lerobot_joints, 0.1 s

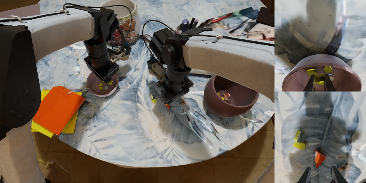R joints 29 111 76 -56 0 -6, 303 -82 36, -1 -1 -100, 57 -82 0, 33. L joints -17 122 91 -61 0 28, 378 136 31, -2 1 -100, -70 -71 1, 16. Camera 54 6 556, 46 3 -89, 3 -100 -1
{"right_j1.pos": 29.2, "right_j2.pos": 110.7, "right_j3.pos": 75.7, "right_j4.pos": -55.5, "right_j5.pos": 0.1, "right_j6.pos": -5.7, "right_grip.pos": 36, "left_j1.pos": -17.0, "left_j2.pos": 121.8, "left_j3.pos": 91.0, "left_j4.pos": -60.5, "left_j5.pos": -0.3, "left_j6.pos": 27.8, "left_grip.pos": 17}

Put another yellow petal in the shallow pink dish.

{"right_j1.pos": 29.3, "right_j2.pos": 111.2, "right_j3.pos": 75.9, "right_j4.pos": -55.8, "right_j5.pos": 0.5, "right_j6.pos": -5.5, "right_grip.pos": 36, "left_j1.pos": -17.2, "left_j2.pos": 121.5, "left_j3.pos": 90.9, "left_j4.pos": -60.5, "left_j5.pos": -0.3, "left_j6.pos": 28.0, "left_grip.pos": 0}
